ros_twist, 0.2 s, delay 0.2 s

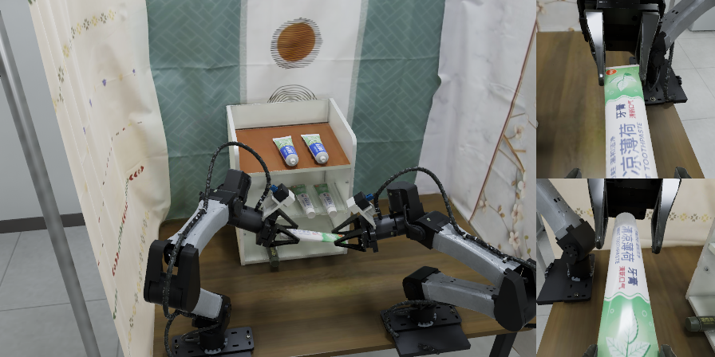R 102 -62 226, 10 97 -23, 100 -10 1, 38. L 113 49 245, -14 -91 -38, -99 13 6, 54. Camera -862 248 1061, 83 -12 -55, -15 -99 -1

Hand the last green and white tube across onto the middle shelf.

right_twist: {linear: {x: 0.002, y: 0.000, z: -0.001}, angular: {x: 0.01, y: 0.01, z: -0.04}}
right_gripper: {position: 0.000}
left_twist: {linear: {x: -0.003, y: -0.001, z: 0.002}, angular: {x: 0.02, y: -0.01, z: 0.03}}
left_gripper: {position: 0.013}
